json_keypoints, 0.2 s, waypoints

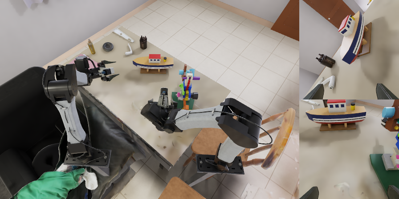R 266 -35 110, 89 -1 -45, -1 -100 -1, 90. L 479 235 99, 50 -84 -20, -66 -22 -72, 69. Camera -189 0 857, 53 3 -85, 5 -100 -1
{"right": {"points": [159.3, -34.0, 163.7, 267.2, 20.6, 110.4, 265.8, -89.9, 109.0]}, "left": {"points": [419.2, 336.3, 123.3, 449.9, 225.3, 67.3, 508.6, 245.0, 131.7]}}

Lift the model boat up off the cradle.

{"right": {"points": [199.0, -8.7, 174.3, 303.8, 46.4, 115.2, 302.9, -65.3, 115.0]}, "left": {"points": [418.6, 336.3, 122.6, 450.3, 225.1, 67.3, 508.7, 245.7, 132.6]}}
